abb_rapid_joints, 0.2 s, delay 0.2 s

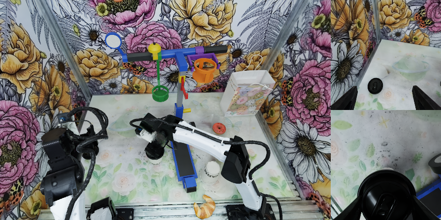R joints 57 125 118 -67 -2 -3, 261 111 129, 12 26 -96, 87 -50 -3, 69. L joints 21 40 61 -45 4 3, 238 382 326, 87 25 -42, 27 -96 -1, 82. Camera -109 72 860, 64 -2 -77, -3 -100 0
T_ROB_R: MoveAbsJ [56.8,124.9,118.2,-66.9,-2.2,-2.7], vmax, fine, tool0;
T_ROB_R: g_MoveTo 69.2;
T_ROB_L: MoveAbsJ [20.8,40.5,60.8,-45.1,3.9,2.7], vmax, fine, tool0;
T_ROB_L: g_MoveTo 81.7;

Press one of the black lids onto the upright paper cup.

T_ROB_R: MoveAbsJ [56.8,125.1,117.2,-66.9,-2.2,-2.7], vmax, fine, tool0;
T_ROB_R: g_MoveTo 63.9;
T_ROB_L: MoveAbsJ [1.7,33.7,49.3,-40.8,-10.1,-1.3], vmax, fine, tool0;
T_ROB_L: g_MoveTo 82.2;
